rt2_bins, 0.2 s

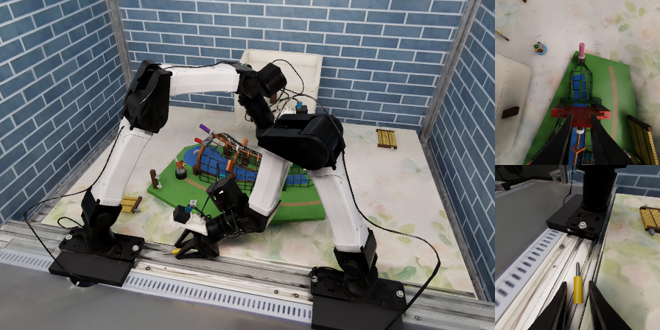R 32 115 14, -35 80 -49, 92 40 -1, 30. L 344 -87 142, 7 -49 -87, -99 -16 1, 26. Camera -467 -153 704, 77 15 -62, 20 -98 0

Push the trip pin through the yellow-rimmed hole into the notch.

0 128 129 129 129 128 128 185 128 128 128 128 128 128 188
